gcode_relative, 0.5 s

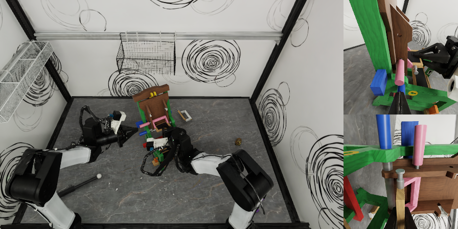R 405 -30 162, 86 44 -26, 23 11 97, 8. L 389 102 168, 45 -87 -18, -84 -48 26, 3. Camera -125 -53 897, 64 -1 -77, -1 -100 1

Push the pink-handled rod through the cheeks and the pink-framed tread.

T1 G91 G1 X0.0 Y0.0 Z0.0 A0.0 B0.0 C0.0 S0.0
T2 G91 G1 X7.3 Y-9.4 Z0.5 A0.0 B-0.4 C-1.0 S3.4
